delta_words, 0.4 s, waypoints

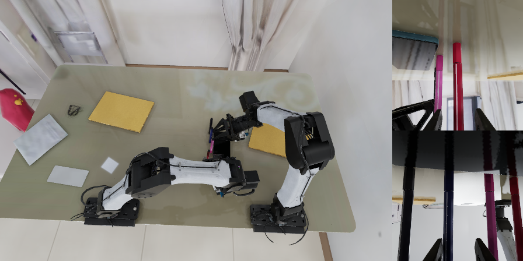R 88 779 418, -82 56 -11, 13 -1 -99, 36. L 61 780 315, -23 64 74, -96 -1 -29, 36. Camera 869, 1 87 49, 100 -1 0

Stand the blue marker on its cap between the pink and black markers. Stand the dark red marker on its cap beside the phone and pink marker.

R right 48 up 37 away 4 tipnear 1 ccw 1 close 1 L left 9 up 66 near 25 tipaway 0 open 1
